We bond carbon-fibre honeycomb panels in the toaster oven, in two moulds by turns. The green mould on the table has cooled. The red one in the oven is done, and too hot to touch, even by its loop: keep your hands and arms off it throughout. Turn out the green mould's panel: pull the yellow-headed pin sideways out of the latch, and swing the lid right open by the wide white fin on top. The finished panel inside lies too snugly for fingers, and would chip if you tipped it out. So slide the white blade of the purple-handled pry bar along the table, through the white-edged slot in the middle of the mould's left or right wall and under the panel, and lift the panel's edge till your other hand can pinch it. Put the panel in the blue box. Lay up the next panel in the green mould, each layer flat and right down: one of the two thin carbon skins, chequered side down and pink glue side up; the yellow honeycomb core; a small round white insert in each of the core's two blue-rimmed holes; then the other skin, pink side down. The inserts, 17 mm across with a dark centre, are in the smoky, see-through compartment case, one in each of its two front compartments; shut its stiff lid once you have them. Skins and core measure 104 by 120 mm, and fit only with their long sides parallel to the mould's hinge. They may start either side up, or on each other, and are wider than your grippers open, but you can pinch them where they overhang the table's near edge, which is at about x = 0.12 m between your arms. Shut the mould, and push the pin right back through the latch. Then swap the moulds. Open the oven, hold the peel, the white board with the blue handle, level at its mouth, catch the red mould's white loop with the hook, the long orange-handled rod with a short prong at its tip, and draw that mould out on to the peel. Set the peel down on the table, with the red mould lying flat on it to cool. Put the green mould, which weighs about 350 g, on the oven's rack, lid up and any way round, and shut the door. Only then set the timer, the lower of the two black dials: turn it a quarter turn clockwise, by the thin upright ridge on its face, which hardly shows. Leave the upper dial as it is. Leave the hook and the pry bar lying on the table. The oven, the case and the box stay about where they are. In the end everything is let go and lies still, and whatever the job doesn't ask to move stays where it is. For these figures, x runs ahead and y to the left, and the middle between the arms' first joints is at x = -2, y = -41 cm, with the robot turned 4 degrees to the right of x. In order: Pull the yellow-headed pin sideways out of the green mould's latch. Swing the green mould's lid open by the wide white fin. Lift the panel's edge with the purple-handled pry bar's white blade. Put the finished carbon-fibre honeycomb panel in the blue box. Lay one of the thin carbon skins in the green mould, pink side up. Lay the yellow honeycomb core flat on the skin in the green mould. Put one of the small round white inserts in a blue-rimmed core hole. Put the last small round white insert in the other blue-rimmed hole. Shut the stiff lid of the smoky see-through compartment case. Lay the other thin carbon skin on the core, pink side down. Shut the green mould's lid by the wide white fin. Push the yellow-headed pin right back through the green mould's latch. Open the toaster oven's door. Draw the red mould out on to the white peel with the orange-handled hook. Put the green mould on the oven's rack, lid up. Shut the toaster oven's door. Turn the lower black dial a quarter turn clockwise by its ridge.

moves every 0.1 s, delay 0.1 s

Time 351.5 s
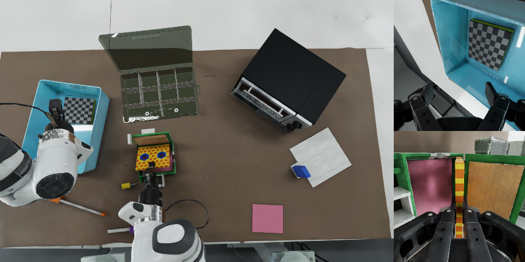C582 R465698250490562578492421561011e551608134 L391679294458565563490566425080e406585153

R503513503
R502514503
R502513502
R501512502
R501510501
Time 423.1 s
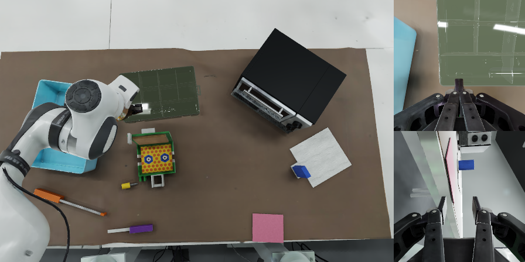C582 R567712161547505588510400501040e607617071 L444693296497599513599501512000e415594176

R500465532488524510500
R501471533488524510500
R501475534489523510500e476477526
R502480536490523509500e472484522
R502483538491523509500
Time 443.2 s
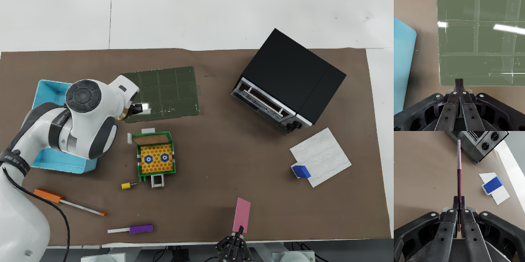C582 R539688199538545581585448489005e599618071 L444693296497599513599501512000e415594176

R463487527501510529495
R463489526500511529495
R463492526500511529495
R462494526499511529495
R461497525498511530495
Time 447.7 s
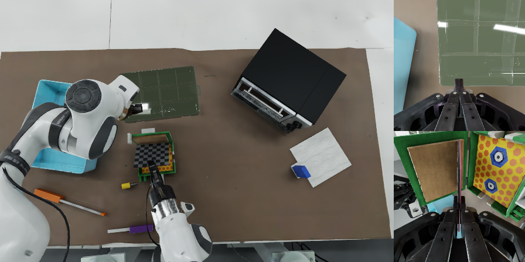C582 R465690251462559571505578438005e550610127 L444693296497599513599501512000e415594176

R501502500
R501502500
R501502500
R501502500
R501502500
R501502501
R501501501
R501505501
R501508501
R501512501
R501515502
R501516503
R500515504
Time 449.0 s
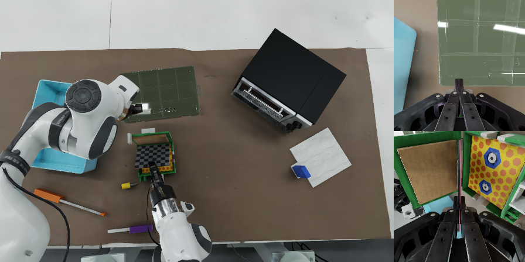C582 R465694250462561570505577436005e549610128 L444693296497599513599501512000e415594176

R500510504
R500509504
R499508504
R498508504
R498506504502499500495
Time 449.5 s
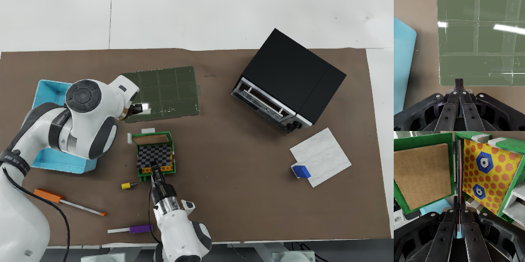C582 R465698250462561570506577436005e548611130 L444693296497599513599501512000e415594176

R498506504
R498506504
R497505504
R498503504
R498501504
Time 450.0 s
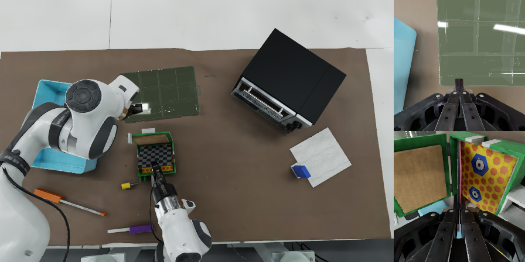C582 R466701250462561570505577436005e548612132 L444693296497599513599501512000e415594176

R498500503
R498500503
R498500503
R498500503
R498500503
R498500503
R498500502
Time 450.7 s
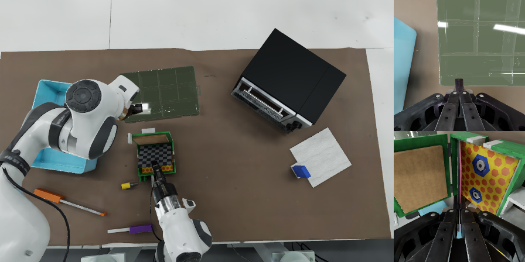C582 R466701251462560570506577437005e547612132 L444693296497599513599501512000e415594176

R498500501
R498500501
R498500501
hold
hold
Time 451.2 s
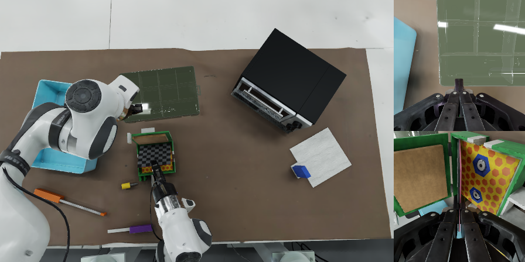C582 R465701251462560571506578438005e547612132 L444693296497599513599501512000e415594176

hold
hold
hold
hold
R501500500500500500540 L492490495500506500500
R501500500500500500540 L484479491500513500500
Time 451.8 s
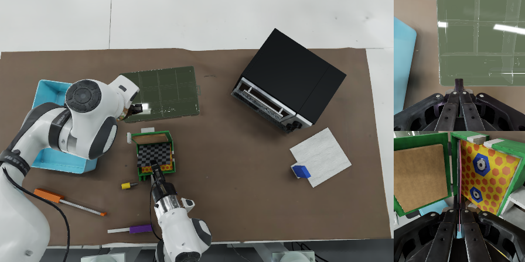C582 R465701251462559571506578438005e547613132 L444693296497599513599501512000e415594176

R501498498500500500540 L477470483499521500500
R501496495500500500540 L472463475499525500500
R501492489500500500540 L474466466499528499500
R501487483500500500536 L478472459499529498500
R502480479500500500524 L485483453499529498540
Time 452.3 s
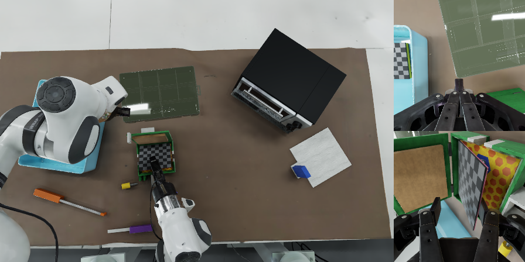C582 R464700251461559571506578438070e547612131 L436682291499599513598503483000e413590168

R505476476499501500510 L489490450499529498540
R509470487495501500500 L493498449499528499539
R513465498490501501500 L496503448499527499526
R515469504488501501500 L498504457500522498513
R515470514482500502500 L499508457500521498500
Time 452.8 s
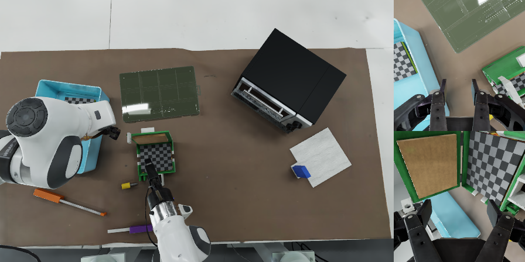C582 R464689250462560570504577436080e551609128 L433680277503600509587502451040e411585156

R514471519478498501500 L500510457501522498500
R512475518479496501500 L500510462501519498500
R512476522477495502460 L501514459502520498500
R510479522475494503460 L502516456502522498500
R506485515479494503460 L503515461502519498500
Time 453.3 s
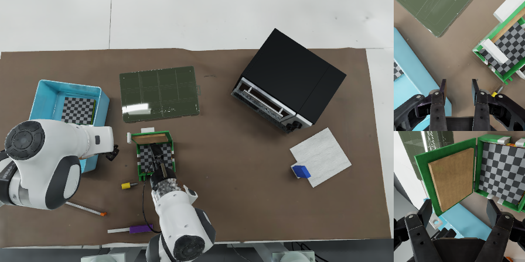C582 R469682260464573558502562422070e558601138 L433683265505600506575501433041e411584147

R505486517479493503460 L504517458502520498500
R503489517478493504460 L505519457502521498500
R500492513480494504461 L505518460502519497500
R500491517480494505474 L504520458503519497500
R500492519480494505490 L503522456503520497500
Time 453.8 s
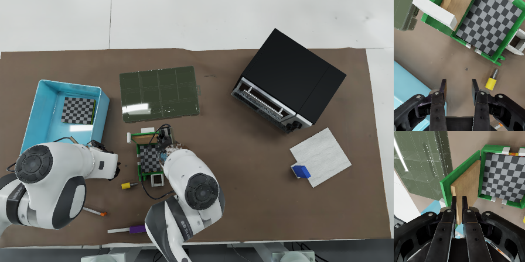C582 R475680272462586534501538407000e562600155 L434691251506600503554499416041e410583138

R497494519482494505500 L503521458503519497500
R497495522483494505500 L502521459503519497500
R494495521485494505500 L502520462503517497500
R492495518487493505500 L501517467503515497500
R490492515490493505500 L501515471503513497500
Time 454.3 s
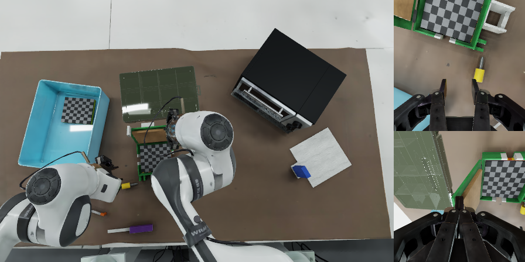C582 R480681281461591513500515401000e561605167 L435699238507600500535498406041e409583132

R488490510492493505500 L501511477503511497500
R485487504495493506500 L501508481503509497500
R484485499498493506500 L502506484503507497500
R484483496499494506500 L502505486503506497500
R485482494500494506500 L502505487503506497500
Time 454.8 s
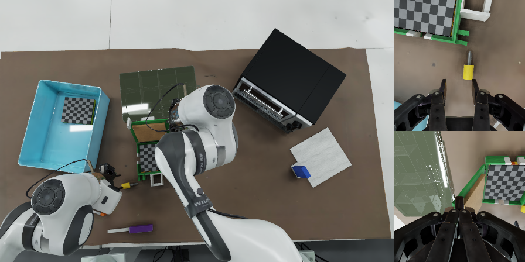C582 R480683286461592507501508400000e560611174 L435703232507600499525497403041e408583129

R485482493499494506500 L502505487503506497500
R486482493499494506500 L501505487504506497500
R490484495500495505500 L501504488504505497500
R494489497500496503500 L502502491504503497500
R498495498500497502500 L502499493503502497500
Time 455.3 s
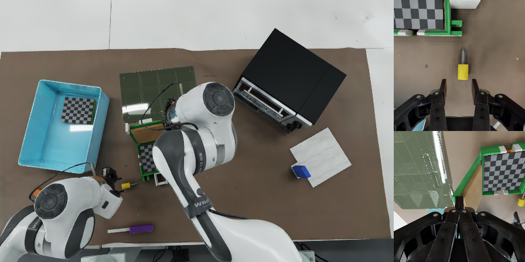C582 R477680285457590505504507400000e560611175 L434706230507600498520497402041e408583128

R500498497 L502498495503502497500
R501499498 L502498495503502497500
R501500498 L502498495503501497500
R501500498 L502498496503501498500
R501499498 L501499496
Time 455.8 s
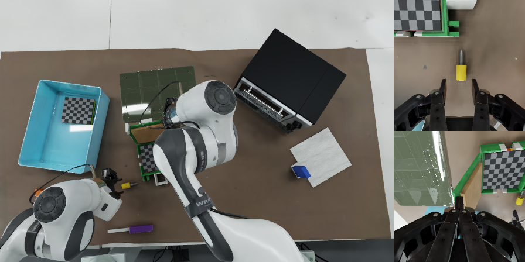C582 R477679284456590504506507400000e560611175 L435706229509600500519498402041e407583126

R501499498 L500499498
R501499498
R501499498
R501499498
R501499498 L501501502
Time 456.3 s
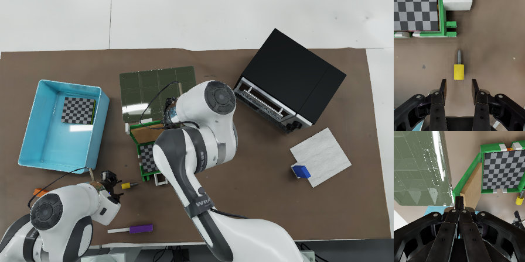C582 R477679284456590504506507400000e560611175 L435705228509600502518500402041e407584123

R501500498 L501501502
R501500498 L501501502
R501501498 L501501502
L501501502
L501501502
L501501502
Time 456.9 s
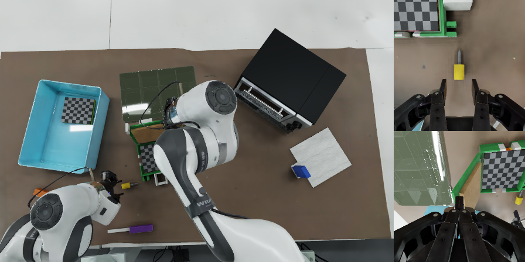C582 R477679284456590503506507400000e560611175 L435705228509600502518500402041e407584123

L501501502
L501501502
L501501502
hold
hold
hold
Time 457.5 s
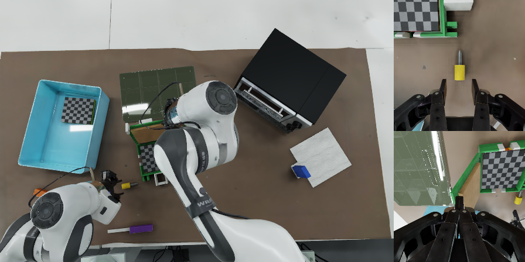C582 R477679284456590503506507400000e560611175 L435705228509600501518500402041e407584124

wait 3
R501500502
R501495504
R500490505
R498488512500499499500
R496487520500497499500
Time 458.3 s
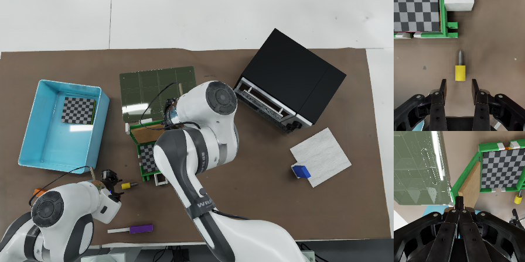C582 R476677284455589503506507400000e560611176 L435705228509600501518500402041e407584125

R494493526500495499500
R492502530500494498500
R490511530500494498500
R488516527500494498500
R489515521500495499500
